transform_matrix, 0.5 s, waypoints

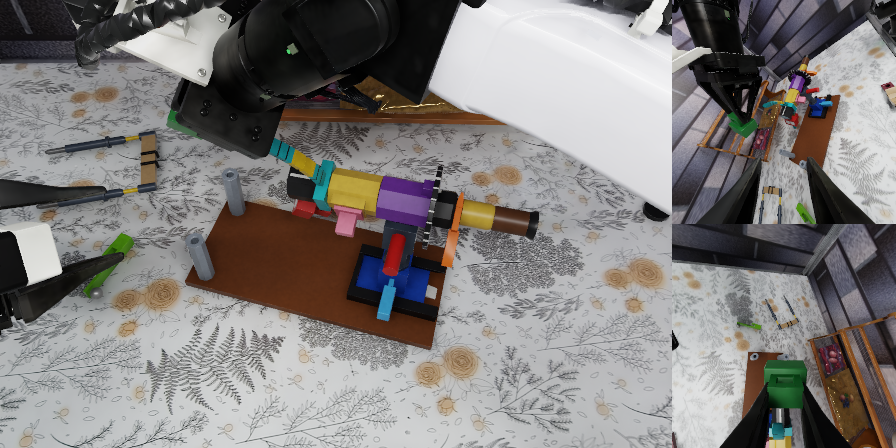R 310 102 297, 48 54 -69, 88 -28 38, 30. L 207 177 263, 51 -81 -29, -69 -19 -69, 49. Camera -30 4 590, 59 -2 -81, -2 -100 1
right matrix: -0.014 0.879 0.477 0.310 0.790 -0.283 0.543 0.102 0.612 0.384 -0.691 0.297; gripper: 0.030
left matrix: -0.505 -0.695 0.512 0.207 -0.554 -0.194 -0.809 0.177 0.662 -0.693 -0.287 0.263; gripper: 0.049

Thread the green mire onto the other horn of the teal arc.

right matrix: -0.035 0.886 0.463 0.304 0.794 -0.257 0.551 0.101 0.607 0.387 -0.694 0.282; gripper: 0.000
left matrix: -0.506 -0.694 0.512 0.207 -0.554 -0.193 -0.810 0.177 0.661 -0.693 -0.287 0.263; gripper: 0.050
